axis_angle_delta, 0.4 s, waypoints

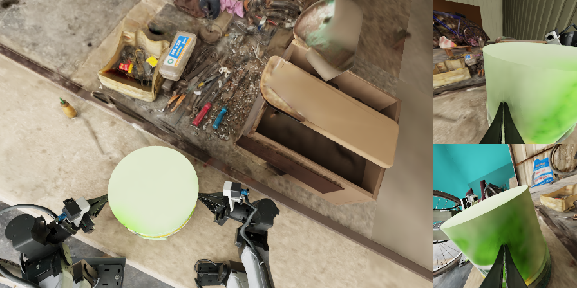R 235 -95 195, 33 94 -3, 88 -32 -35, 0. L 226 164 181, 65 -76 -6, -76 -65 1, 0. Camera 144 20 908, 33 -21 -92, 1 -98 22

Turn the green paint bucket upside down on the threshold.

right position: -2.6 0.8 -1.6; rotation: 0.21 0.52 0.83 3.5
left position: -2.5 -1.5 0.5; rotation: -0.12 -0.28 -0.95 6.3
